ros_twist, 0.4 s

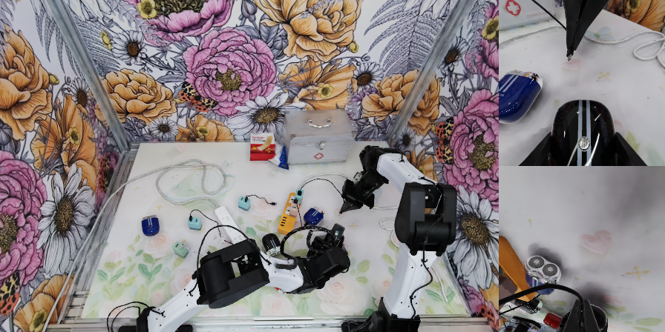R 365 -275 69, -8 34 -94, -44 -85 -27, 5. L 259 -222 33, 74 -51 -44, -56 -83 2, 57. Camera -130 51 881, 65 -1 -76, -2 -100 0

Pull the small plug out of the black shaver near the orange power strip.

right_twist: {linear: {x: -0.001, y: 0.000, z: 0.001}, angular: {x: 0.01, y: 0.00, z: -0.01}}
right_gripper: {position: 0.000}
left_twist: {linear: {x: -0.001, y: 0.000, z: 0.003}, angular: {x: 0.00, y: -0.01, z: 0.00}}
left_gripper: {position: 0.016}
